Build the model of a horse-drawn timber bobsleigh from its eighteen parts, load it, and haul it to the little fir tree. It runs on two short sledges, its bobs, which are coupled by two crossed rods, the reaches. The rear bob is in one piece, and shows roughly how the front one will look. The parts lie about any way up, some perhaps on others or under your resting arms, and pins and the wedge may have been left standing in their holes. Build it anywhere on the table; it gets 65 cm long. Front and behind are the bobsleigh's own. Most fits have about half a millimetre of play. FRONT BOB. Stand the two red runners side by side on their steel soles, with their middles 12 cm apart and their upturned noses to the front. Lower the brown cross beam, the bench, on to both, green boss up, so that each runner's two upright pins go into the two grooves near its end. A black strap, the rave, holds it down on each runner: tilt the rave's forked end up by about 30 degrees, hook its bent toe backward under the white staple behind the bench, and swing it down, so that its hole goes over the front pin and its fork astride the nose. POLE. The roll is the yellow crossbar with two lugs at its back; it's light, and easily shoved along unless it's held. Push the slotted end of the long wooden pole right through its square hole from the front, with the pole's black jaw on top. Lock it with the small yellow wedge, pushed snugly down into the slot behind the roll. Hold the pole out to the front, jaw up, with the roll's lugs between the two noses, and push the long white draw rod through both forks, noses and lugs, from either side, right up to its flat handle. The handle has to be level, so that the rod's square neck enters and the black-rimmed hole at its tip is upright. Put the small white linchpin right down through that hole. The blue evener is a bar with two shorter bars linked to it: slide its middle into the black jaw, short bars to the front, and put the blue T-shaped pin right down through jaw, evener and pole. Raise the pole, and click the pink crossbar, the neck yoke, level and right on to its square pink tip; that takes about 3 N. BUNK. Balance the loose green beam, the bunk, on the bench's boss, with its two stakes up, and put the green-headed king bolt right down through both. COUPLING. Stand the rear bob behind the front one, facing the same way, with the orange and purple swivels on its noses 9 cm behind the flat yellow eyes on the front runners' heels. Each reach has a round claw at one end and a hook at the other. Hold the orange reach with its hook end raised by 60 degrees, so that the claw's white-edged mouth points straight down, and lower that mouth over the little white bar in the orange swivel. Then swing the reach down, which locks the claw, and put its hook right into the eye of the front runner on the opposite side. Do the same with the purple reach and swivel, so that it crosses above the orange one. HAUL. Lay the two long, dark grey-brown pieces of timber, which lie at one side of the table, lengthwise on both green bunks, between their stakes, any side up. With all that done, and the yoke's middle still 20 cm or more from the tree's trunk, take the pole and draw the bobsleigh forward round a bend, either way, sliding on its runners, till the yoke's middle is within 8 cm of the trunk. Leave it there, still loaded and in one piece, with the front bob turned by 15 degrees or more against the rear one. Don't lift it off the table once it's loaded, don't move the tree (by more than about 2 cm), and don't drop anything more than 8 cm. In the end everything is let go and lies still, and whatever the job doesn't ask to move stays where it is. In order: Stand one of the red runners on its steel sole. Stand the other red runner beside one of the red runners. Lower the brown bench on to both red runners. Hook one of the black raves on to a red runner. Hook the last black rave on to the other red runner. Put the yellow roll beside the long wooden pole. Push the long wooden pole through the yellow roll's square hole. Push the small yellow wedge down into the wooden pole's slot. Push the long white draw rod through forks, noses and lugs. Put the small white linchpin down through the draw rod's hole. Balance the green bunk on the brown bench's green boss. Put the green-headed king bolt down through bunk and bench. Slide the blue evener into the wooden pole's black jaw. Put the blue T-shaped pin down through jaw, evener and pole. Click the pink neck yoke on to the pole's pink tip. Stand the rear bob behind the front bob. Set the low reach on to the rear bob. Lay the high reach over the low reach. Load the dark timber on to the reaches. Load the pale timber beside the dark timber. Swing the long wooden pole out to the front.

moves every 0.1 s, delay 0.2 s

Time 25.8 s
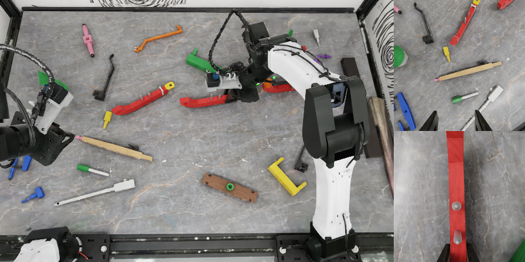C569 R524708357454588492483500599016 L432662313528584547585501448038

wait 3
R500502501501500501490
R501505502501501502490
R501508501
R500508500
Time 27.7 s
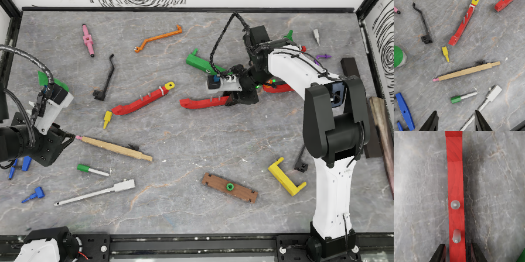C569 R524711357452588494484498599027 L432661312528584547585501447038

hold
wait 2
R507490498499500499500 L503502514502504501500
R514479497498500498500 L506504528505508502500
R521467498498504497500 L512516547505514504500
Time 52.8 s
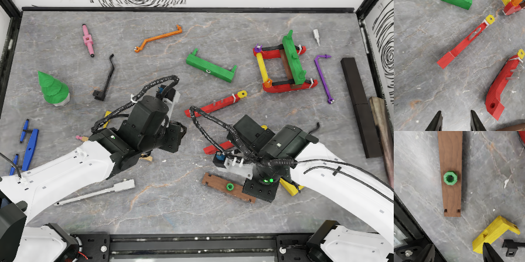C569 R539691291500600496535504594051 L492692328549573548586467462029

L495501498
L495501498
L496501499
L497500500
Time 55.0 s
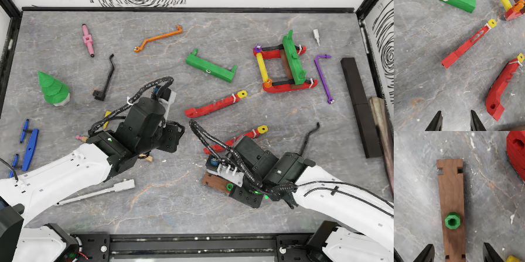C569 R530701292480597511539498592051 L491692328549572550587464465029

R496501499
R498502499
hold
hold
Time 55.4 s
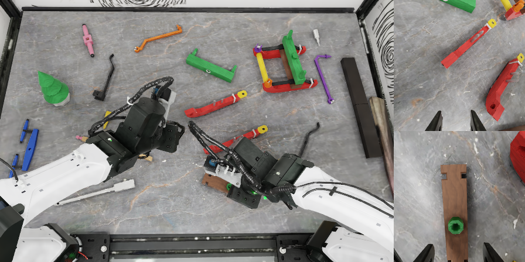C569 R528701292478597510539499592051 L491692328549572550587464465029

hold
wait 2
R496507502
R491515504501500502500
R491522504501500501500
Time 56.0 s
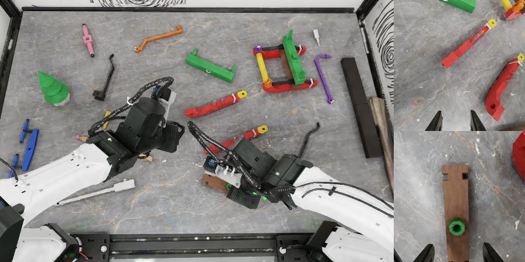C569 R528702292477597510539499592051 L491692328549572550587464465029

R491524504
R491518505501500501500
R492514506
R494507506
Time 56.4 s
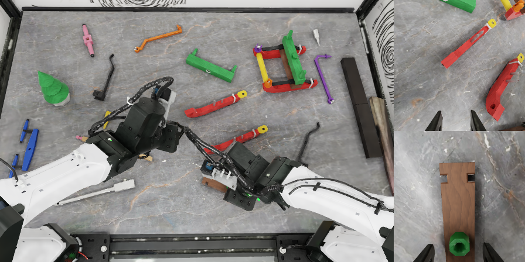C569 R527710292479597508538500592051 L491692328549572550587464465029

R496502504
R497500503502500501493
R497500503502500501493
R498500503501500501495
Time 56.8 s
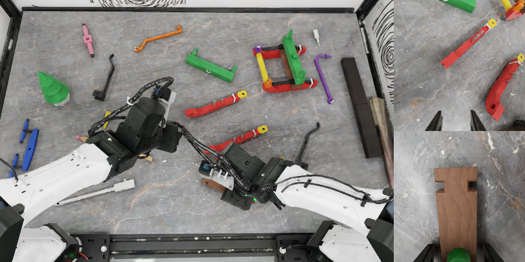C569 R526712292479597508538500592050 L491692328549572550587464465029

hold
hold
hold
R501500501500500500494
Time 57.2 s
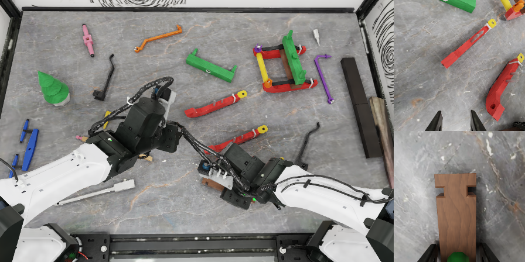C569 R525712293477597509538500592045 L491692328549572550587464465029

R501500500500500500494
hold
hold
hold
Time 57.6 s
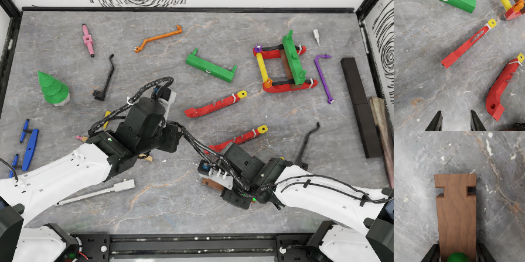C569 R525712293477597509538500592040 L491692328549572550587464465029

hold
R500500500500500500482
R500500500500500500482
R501500500500500500490
R501500500500500500492
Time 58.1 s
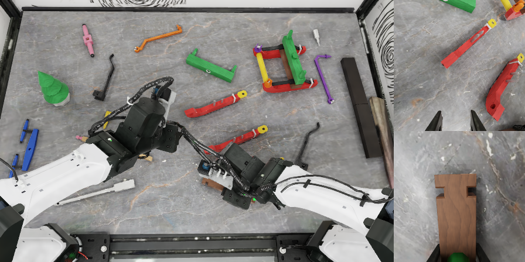C569 R525712293477597509538500592031 L491692328549572550587464465029

R501500500500500499492
R501500500500500499492
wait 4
R504489498499501498490
R507479496497501497490
R502462508498507498490
R495447522501512500490
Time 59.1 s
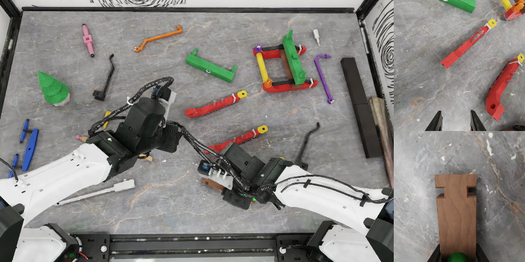C569 R525712292478597508538500592030 L491692328549572550587464465029

R490445539502520501490
R492449546502525501490
R498461557500531500490
R501471564499536499490
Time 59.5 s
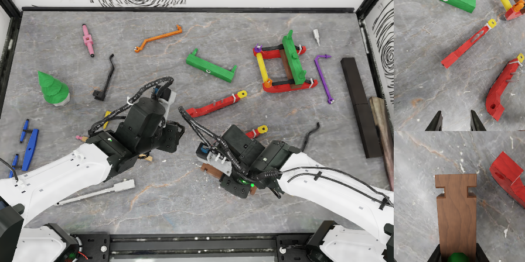C569 R523697300479597511548500588030 L491692328549572550587464465029

R504480575500539500490
R506484583502541501490
R509499574503536502490
R510511562503530502490
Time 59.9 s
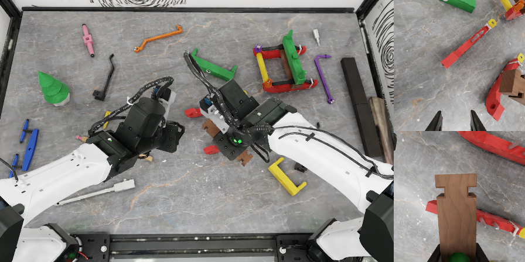C569 R522689321484597517575501566030 L491692328549572550587464465029

R508520536502519501490
R502520521502511501490
R497508514504506502490
R497501511504504502490
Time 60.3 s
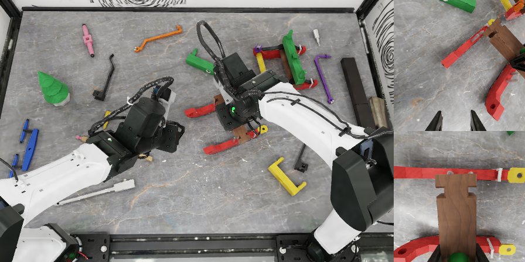C569 R526695336491598518590500543030 L491692328549572550587464465029

R498498509504503501490
R499498508503502501490
R499498508503502501490
R499499507503502501490
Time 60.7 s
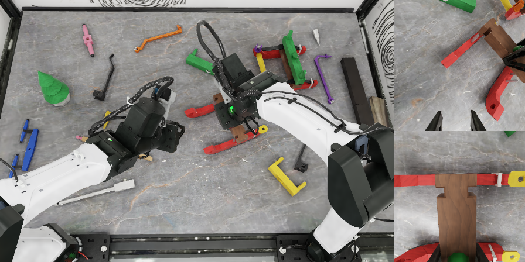C569 R525697337491598520591500541030 L491692328549572550587464465029

R499499506503502501490
R500499505
R501500503
hold
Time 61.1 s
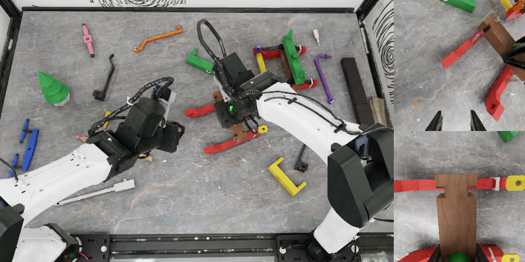C569 R525697339490597522592500539030 L491692328549572550587464465029

hold
hold
hold
hold
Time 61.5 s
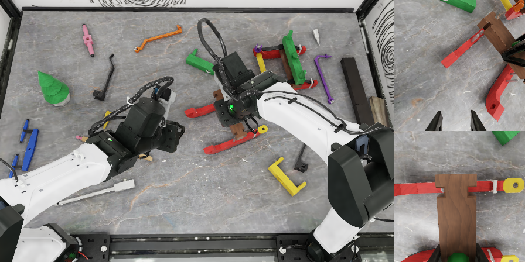C569 R525697339490597523592500539030 L491692328549572550587464465029

hold
R499501499
R499502499
R499503499499499501490
R499504499
R498503499
R498502499
R497501499
R497501499
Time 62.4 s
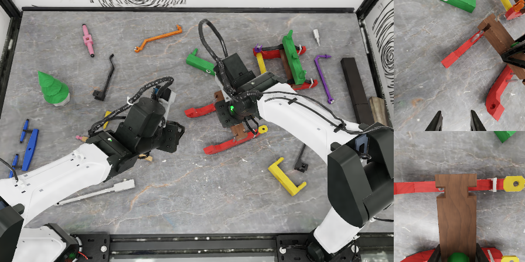C569 R525697339491597523592500538030 L491692328549572550587464465029

R497501499
R497501499
R498501499
hold
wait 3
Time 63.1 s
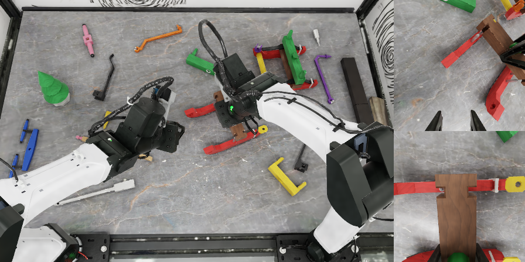C569 R525698339490597522592501539030 L491692328549572550587464465029

hold
R500501500
R500503500
R500505500
R500506500
R498507500
R497507500501500500490
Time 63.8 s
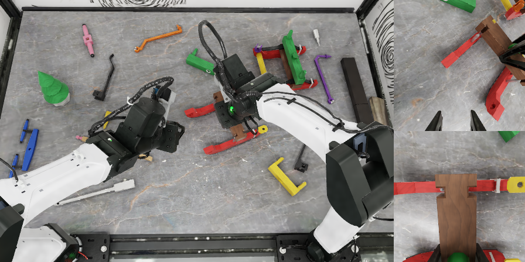C569 R525699339490597522592501539030 L491692328549572550587464465029

R497508500
R498508501
R498507501
R499507500
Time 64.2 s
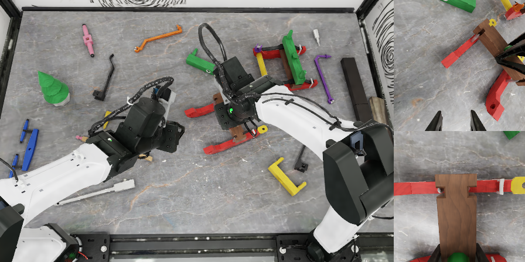C569 R525701339490597522592501539030 L491692328549572550587464465029

R499508500
R499507500
R499508500
R499508499
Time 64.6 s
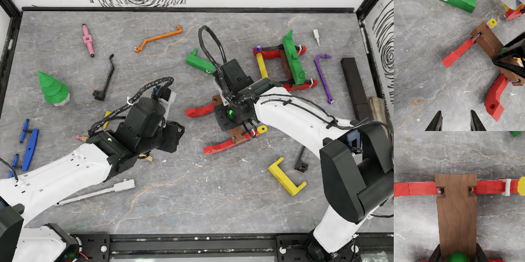C569 R525703339489597522592501539030 L491692328549572550587464465029

R500507499
R500505499
R500503499
R500501499
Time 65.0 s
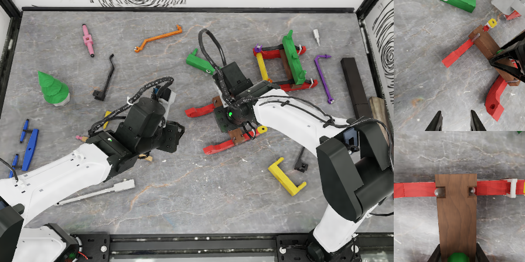C569 R525705339489597522592501539030 L491692328549572550587464465029

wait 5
R495501502500503499490
R489500505500507499490
R484499509499509500490
R480499512500510501490
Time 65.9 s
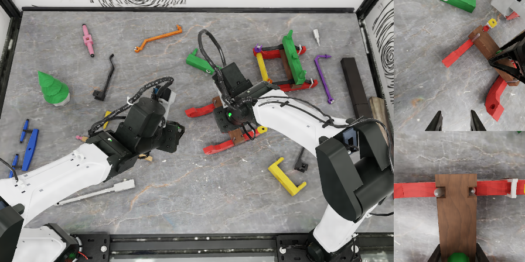C569 R524706339490597523592500539030 L491692328549572550587464465029

R480498512500509502490
R481498511500508501490
R486498509500506501490
R491498506500504501490
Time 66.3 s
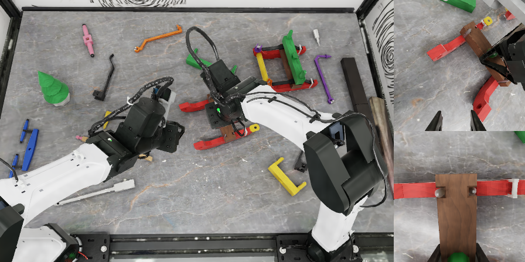C569 R519706342492597523595500532030 L491692328549572550587464465029

R496498503500503501490
R497498503
R497498503
R497498503
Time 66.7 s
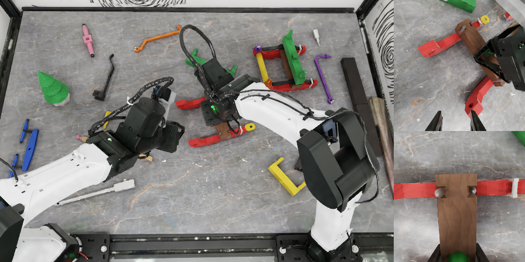C569 R517706343493597524596500529030 L491692328549572550587464465029

R497498502
R498498502
R499498501
hold
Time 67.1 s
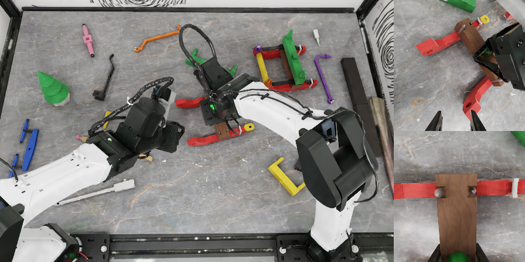C569 R517706343493597524596501527030 L491692328549572550587464465029

hold
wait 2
R500499500500500500514
R499499501500500500512
R500499501500500500509
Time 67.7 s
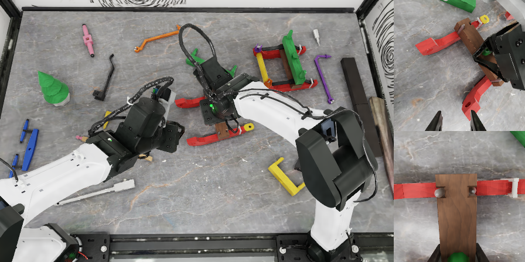C569 R516706344493597524596501527031 L491692328549572550587464465029

R500500499
R501501498
R501501498
R502501498
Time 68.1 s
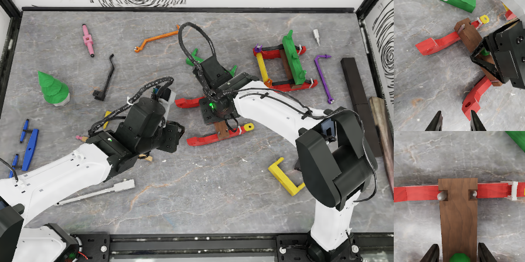C569 R516705344492597524596501527041 L491692328549572550587464465029

R501501499
R504491493499500499500
R507482488497500498500
R506467487499500499500
R504451490502501502500
R526449498504508504500
R550457503503515504500
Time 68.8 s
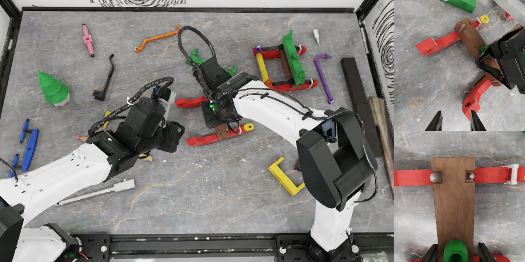C569 R518704341496598519596499528041 L491692328549572550587464465029

R576474501501522502489
R593491495498526500488
R594500483497527500489
R589500478498526500495
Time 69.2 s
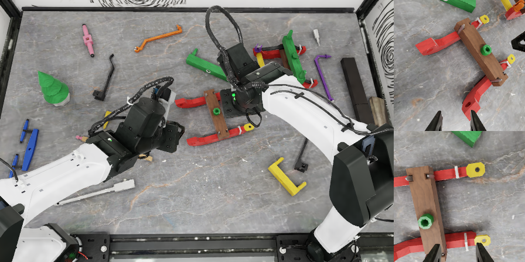C569 R532692342496597524599501513034 L491692328549572550587464465029

R583500472500527501500
R578502469501527502500
R565507469502524502500
R554510473503521501500
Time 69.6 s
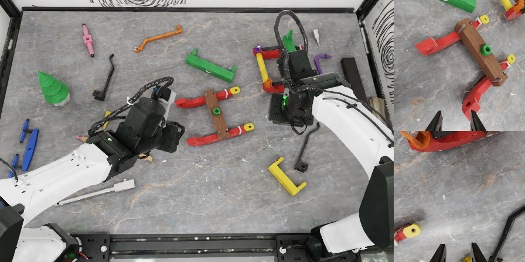C569 R562694335503598519598500482027 L491692328549572550587464465029

R531516485503513501500
R516520494502507501500
R506514502502503501500
R503508504
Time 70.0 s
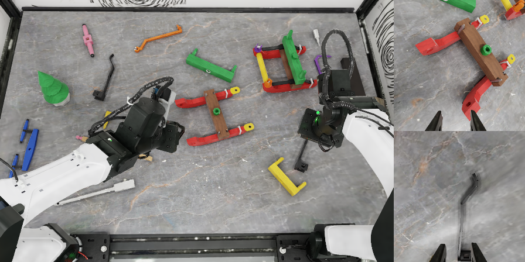C569 R579698326507598516592500462027 L491692328549572550587464465029

R502505503
R502503500
R502503499
R502503498
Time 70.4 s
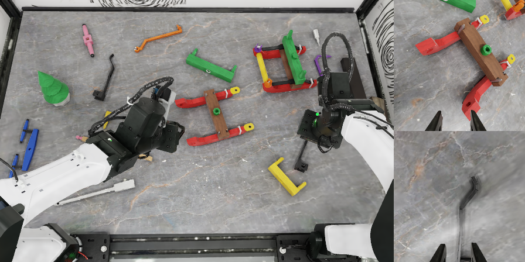C569 R579700327507598518592500461027 L491692328549572550587464465029

R501501499
hold
hold
hold
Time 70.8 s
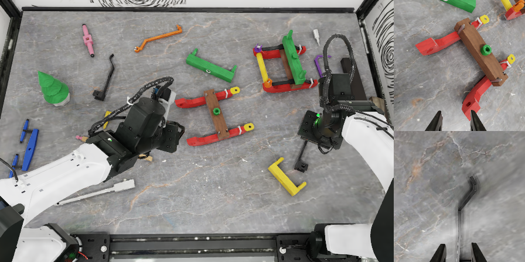C569 R579701326507598518592501460027 L491692328549572550587464465029

R502508503501500499500
R504516507502501499500
R505523508
R505526508
R503522507501500500500
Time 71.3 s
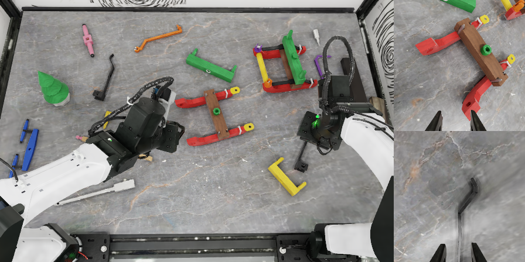C569 R580704327507598518591501460027 L491692328549572550587464465029

R502518507501499500500
R501510507
R500505505
R500502503500499500491
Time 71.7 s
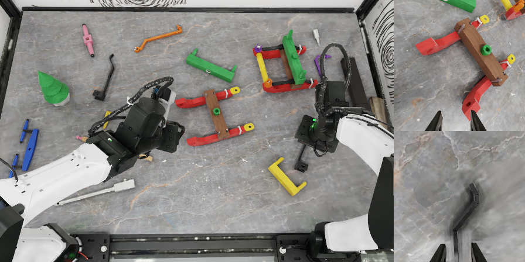C569 R581711327507598518591501458027 L491692328549572550587464465029

R500502502500499500491
R500502501499499499495
R500502500
hold
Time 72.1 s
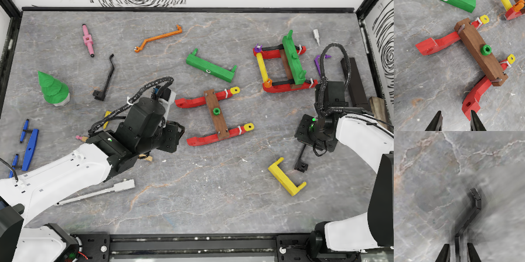C569 R581712328506598519591502458018 L491692328549572550587464465029

hold
R500499501500499499495
R500499501500499499495
hold
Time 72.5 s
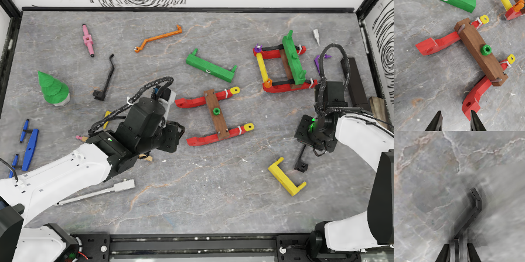C569 R581712328506598518591502458017 L491692328549572550587464465029

hold
hold
hold
R500499501500500500486
R500499501500500500486
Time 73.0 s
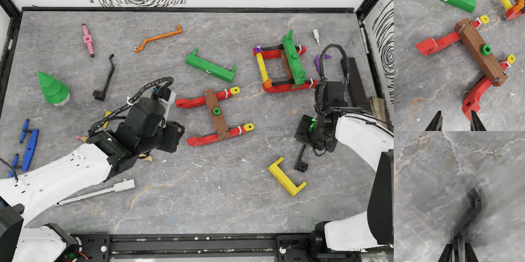C569 R581712328507598518591501459014 L491692328549572550587464465029

hold
hold
hold
hold
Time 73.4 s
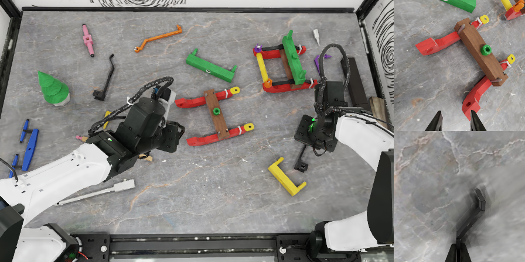C569 R581712328507598518591501459004 L491692328549572550587464465029

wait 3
R500489500501502501497 L508494499498505497500
R499477501501504501497 L516487499495510494500
R488465516509511505497 L526470506494516489500
R476457530517517509497 L535455513495521484500
R460455540523523515497 L536443517496524481511
R451456544526527521497 L535439515497526480511
